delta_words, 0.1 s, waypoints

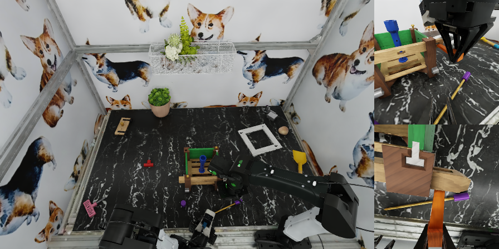R 157 785 285, -1 100 3, 98 1 17, 16. L 81 802 220, 46 18 87, 88 1 -47, 18. Camera 891, -1 76 64, 100 1 0

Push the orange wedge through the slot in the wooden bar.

R left 1 up 2 away 9 tipaway 0 close 16 L up 1 tipaway 0
